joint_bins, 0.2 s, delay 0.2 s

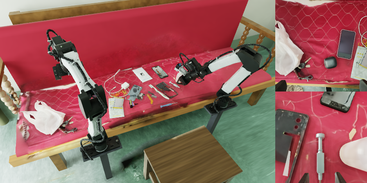R joints 32 74 28 -5 4 4, 271 -243 58, 57 28 -77, 45 -89 1, 34. L joints 13 77 99 -83 5 11, 276 449 320, 49 2 -87, 2 -100 -2, 94. Camera -549 413 925, 67 -27 -69, -38 -93 0

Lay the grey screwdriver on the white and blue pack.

129 141 129 137 128 128 90 128 128 128 128 128 128 255
